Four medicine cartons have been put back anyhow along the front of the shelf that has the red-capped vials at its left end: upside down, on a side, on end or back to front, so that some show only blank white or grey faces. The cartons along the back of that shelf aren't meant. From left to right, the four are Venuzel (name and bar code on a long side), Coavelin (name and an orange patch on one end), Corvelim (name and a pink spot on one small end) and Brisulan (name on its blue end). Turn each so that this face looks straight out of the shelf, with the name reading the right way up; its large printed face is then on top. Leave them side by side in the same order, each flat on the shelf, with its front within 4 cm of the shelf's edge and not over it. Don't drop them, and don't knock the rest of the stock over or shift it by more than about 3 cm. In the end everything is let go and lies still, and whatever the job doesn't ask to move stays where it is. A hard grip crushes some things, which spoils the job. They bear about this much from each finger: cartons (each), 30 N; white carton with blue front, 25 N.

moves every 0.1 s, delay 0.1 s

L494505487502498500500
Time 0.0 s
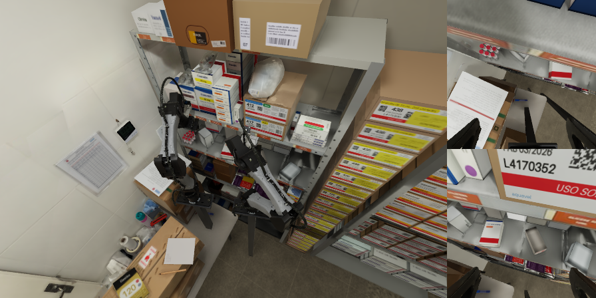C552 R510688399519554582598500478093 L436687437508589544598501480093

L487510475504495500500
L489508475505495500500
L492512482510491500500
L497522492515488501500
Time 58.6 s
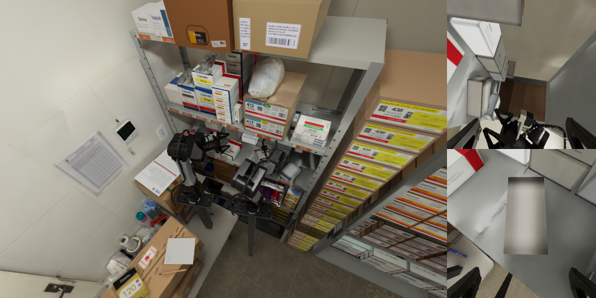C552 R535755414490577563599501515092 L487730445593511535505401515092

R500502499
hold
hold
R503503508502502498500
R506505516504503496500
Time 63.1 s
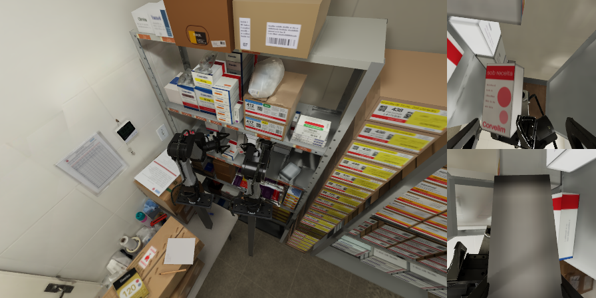C552 R503738436438530572528595484055 L487730445593510535505401515092

R492475510504501515500
R492478509504501514500
R492481507504500512500
R493482506504500511500
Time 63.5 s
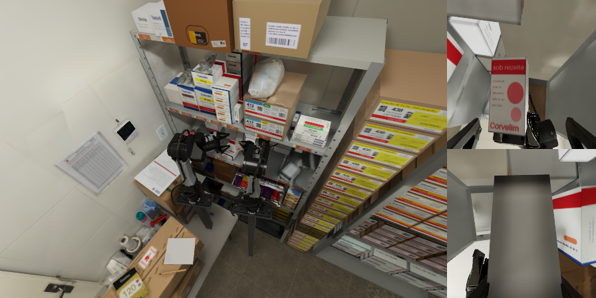C552 R501734438436521574511598482055 L487730445593510535505401515092

R494482505504501511500
R494482505504501511500
R495484504504501509500
R498485504505501506500
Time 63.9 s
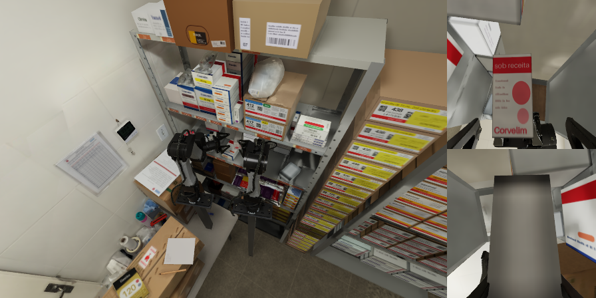C552 R498732439434514574499598480055 L487730445593510535505401515092

R501487504505501502500
R502489503505501500500
R502492503504501499500
R501492503504501499500
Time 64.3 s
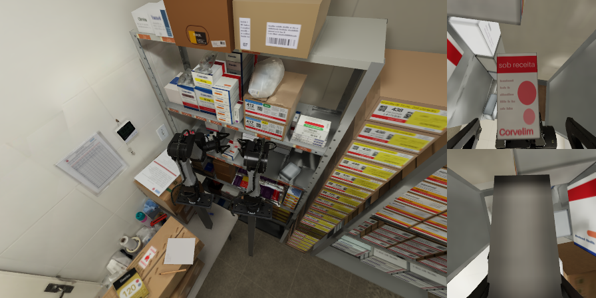C552 R498730440434511574494598481055 L487730445593510535505401515092

R501493502504501499500
R501495502503500499500
R501497501
hold
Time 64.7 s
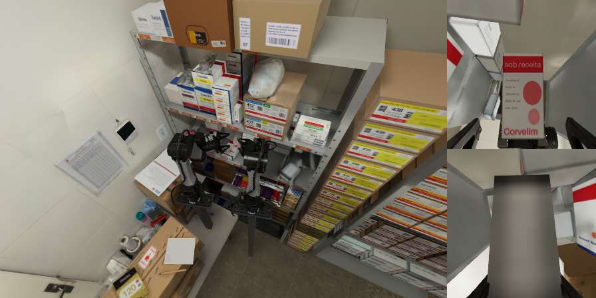C552 R498729440434509575495598483055 L487730445593510535505401515092

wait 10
L508499505501498501500
L516499510503496502500
L523500512502496502500
L522502512501497501500
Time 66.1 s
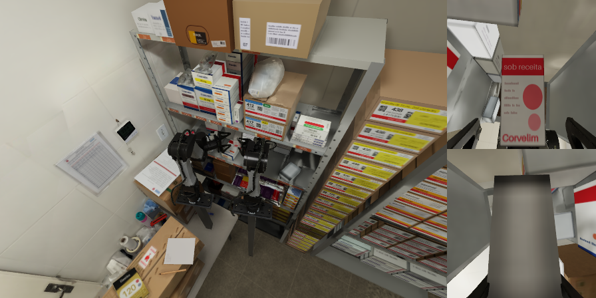C552 R498729440434509575495599484055 L490729446593511536506401514092

L517503511500497501500
L513503509500498500495
L512501506500499500495
L511500505500499500493
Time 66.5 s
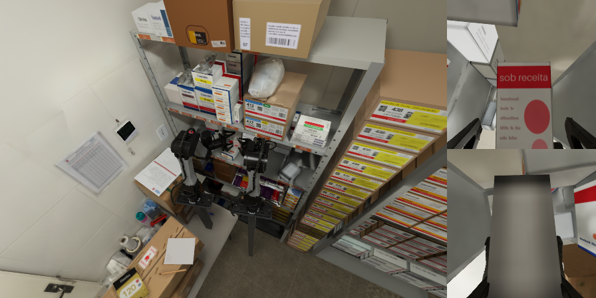C552 R498729440434509575495599484055 L496731449592512537507401513090

L510499504500500500493
L509499503500500500493
L509501503499500500493
L507502501499500500493
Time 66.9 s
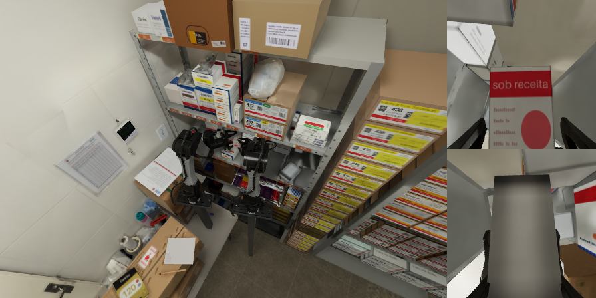C552 R498729440434509575495599484055 L499730450592511537507401511080

L505502501499500500493
L503502501499500500493
L502500501499500500493
L502500500499500499493
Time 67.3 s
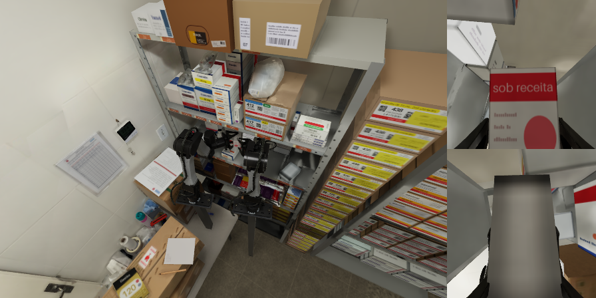C552 R498729440434509575495599484055 L500731451592511537508401512070

L502500500499500499493
L503500500499500500493
L502500500499500500493
L501499500500500500493
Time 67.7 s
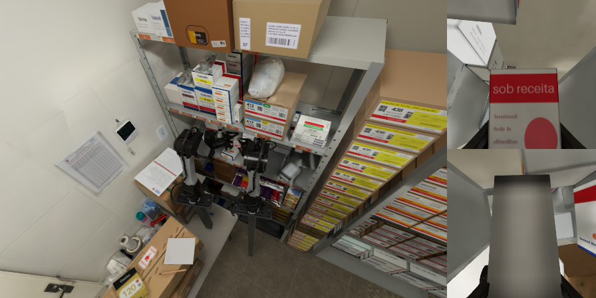C552 R498729440434509575495599484055 L501731451592511537507401512060

L500500500499500500493
L500500500499500500494
L500500500500500500494
L500500500500500500495
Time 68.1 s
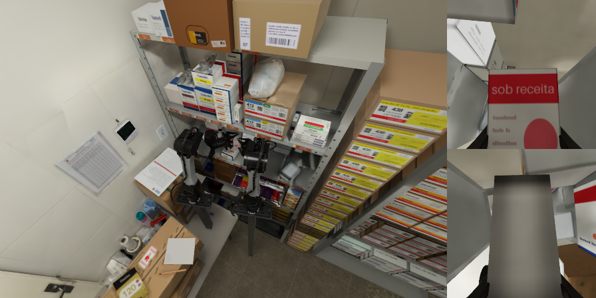C552 R498729440434509575495599484055 L501731451592511537507401512055

R500500500500500500535 L500500500500500500506
R500500499500500500535
R500500499500500500520
hold
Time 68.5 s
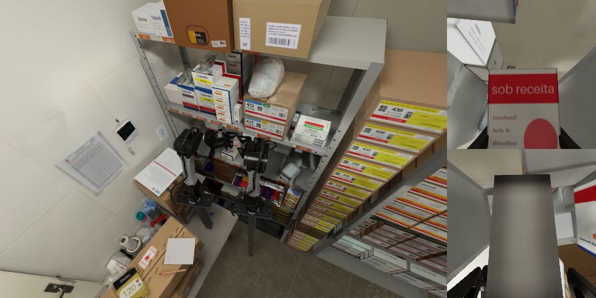C552 R498729440434509574495599484089 L501731451592511537507401513055

R503500491500498500500
R506501483499496500500
R515499477500498500500
R519498473500500500500
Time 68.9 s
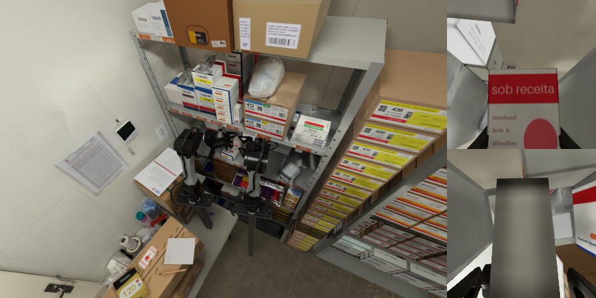C552 R500728439434509575495599484089 L501731451592511537507401513055

R521499469
R520501467498498500500
R516508465495499500500 L506506497501501504500
R512514464492499500500 L512512494502501508500
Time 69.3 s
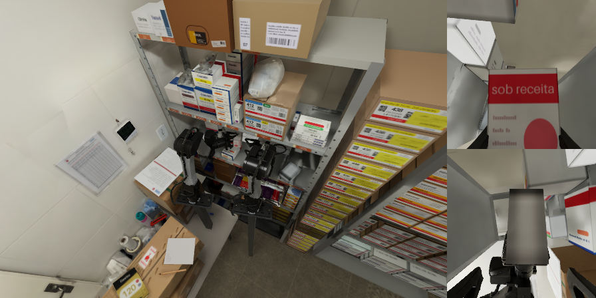C552 R510726432438509578496599486089 L501731451592512537507401513055

R507520464489501501500 L521520489504503514500
R506524465487502502500 L525525486506503518500
R503526465486503502500 L524526485507503521500
R502527466486504503500 L522526485509503522500
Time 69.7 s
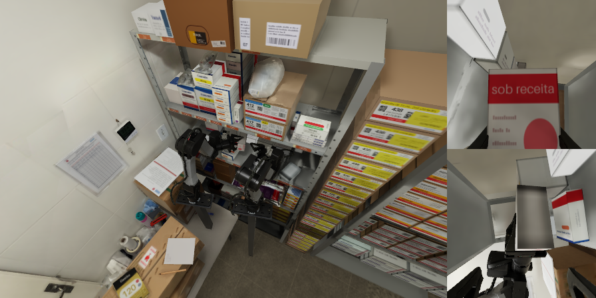C552 R517728423444515581499598481089 L508737447592522533520403510055

R500526466485505502500 L518522486510503523500
R500524467485506502500 L517519487511504524500
R502521468484507500500 L514514488512504524500
R506519469483508499500 L513512487512504524500
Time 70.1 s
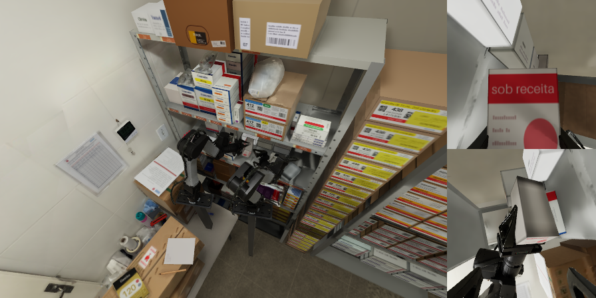C552 R520733415452525584499596471089 L516745441587540530541409502055

R509515468482509497500 L509511486512503524500
R510512466481509496500 L507511485512503524500
R512508462479509495500 L505511485513503524500
R513505459478509496500 L503510485514503523500
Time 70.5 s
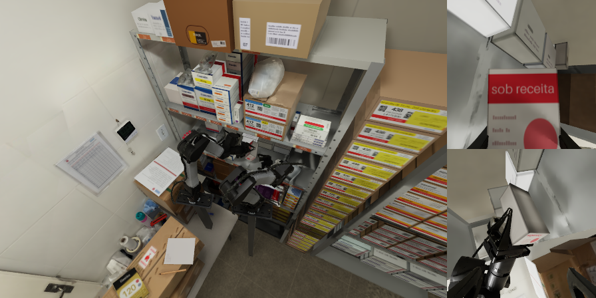C552 R527736407465540585501591458089 L521748436578555530560421490055

R505505468483505499500 L499506491511502517500
R503502468485504501500 L497504493510502514500
R506499468487504502500 L497503495509502513500
R515493466487506501500 L500501494510502513500
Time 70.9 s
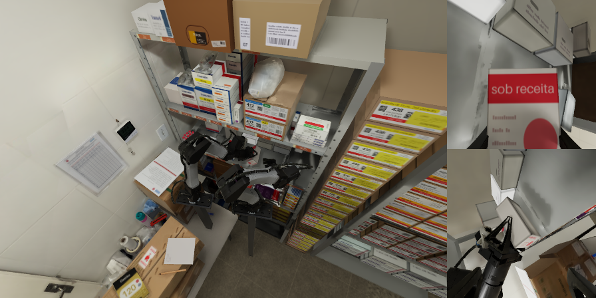C552 R534736398478555581502583444089 L523753431569565532572434480055

R517492466489505501500 L503500493510504514500
R515494466491504503500 L503501494510504514500
R515495466492504505500 L500503496510503515500
R504496477495501505500 L497504498507502512500
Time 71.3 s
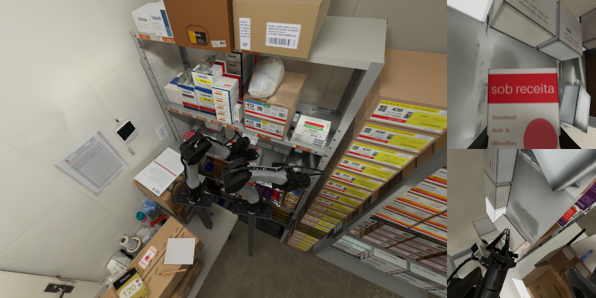C552 R546733388489563577498577436089 L525753428562570535578445472055

R504499478496500505500 L497507499506502513500
R506503475496500507500 L498508501506502514500
R515506469496502508500 L501509500506503516500
R513513469496500509500 L501510500506504518500
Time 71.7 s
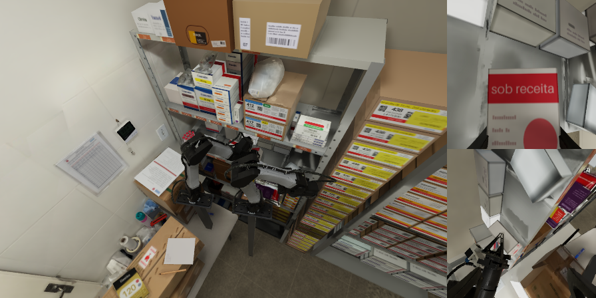C552 R553734379492567574494574432089 L526753428556574538583455466055

R508518470496497509500 L499512501505504519500
R504523472497495510500 L497512502505503520500
R499528474497493511500 L496512503505503520500
R495532477497492512500 L496512502504503521500
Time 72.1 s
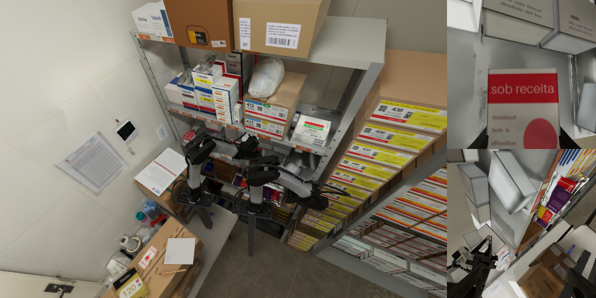C552 R560741369489570570490570429089 L529754429547579540586469460055

R492535479497491512500 L496512503504503521500
R490537482498490512500 L494513503504503520500
R487537484498489511500 L492514502503503519500
R485533488499489511500 L491515501502503518500
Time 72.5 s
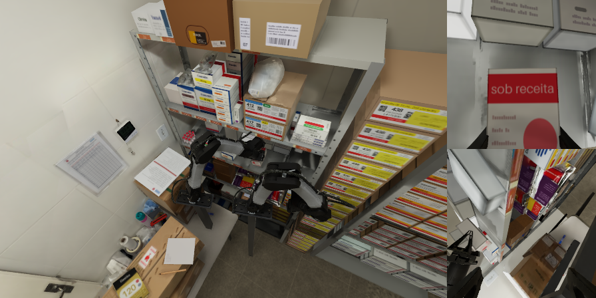C552 R560753362476571566489566426089 L532755430537583542588483456055

R485525491499491509500 L491513501502502516500
R485519493500493509500 L491513500502501512500
R485515495500494508500 L491514500501501510500
R484512497501495509500 L492515500501501508500
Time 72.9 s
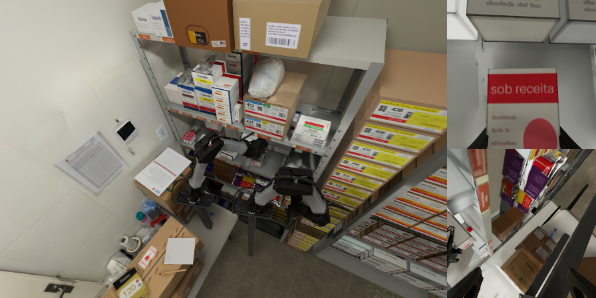C552 R559763359467571562492563423089 L532757431529586543589493454055

R484509499501496509500 L493514500501500507500
R484506500502497509500 L494511500501500506500
R484504500502497509500 L495509500501500505500
R484503501502497509500 L496509500501500505500
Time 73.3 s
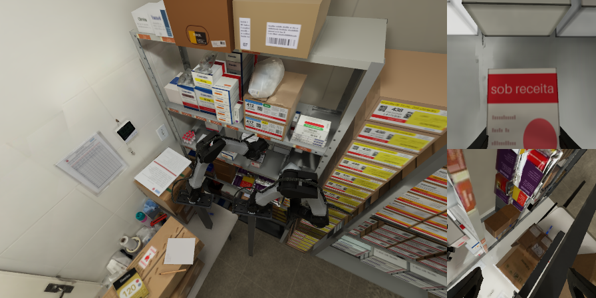C552 R557768357463571560495562422089 L531760431526587543589496454055

R484503501502498509500 L496509500501500505500
R484502501502498510500 L497509500501500504500
R485500502502499509500 L496507500501500504500
R486497503503499509500 L497506500501500503500
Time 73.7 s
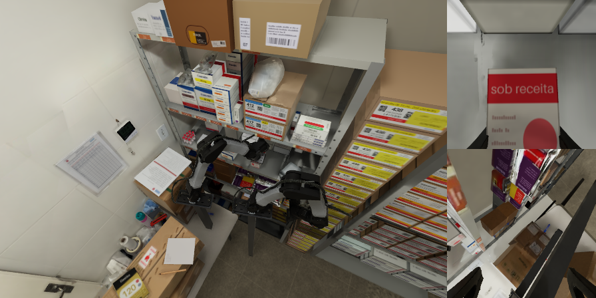C552 R556771357460571558496562421089 L531762431525587543589497454055

R486494504503500508500 L497505501501500503500
R486494504503500509500 L497505500501500503500
R486493504503500509500 L497504500501500503500
R486493504503500509500 L497504501501500503500
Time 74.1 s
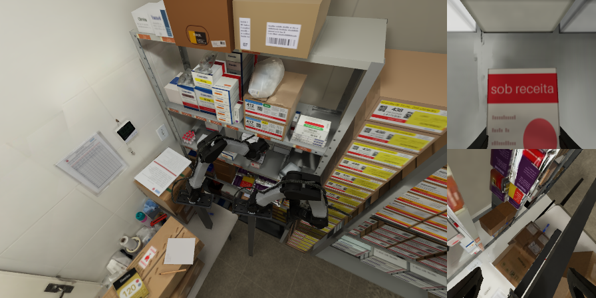C552 R556771356460571558496562421089 L531762431524587543589498454055

R486493504503500508500 L497504500
R488493504502500507500 L498502500
R491494503502500505500
R493495502501500504500
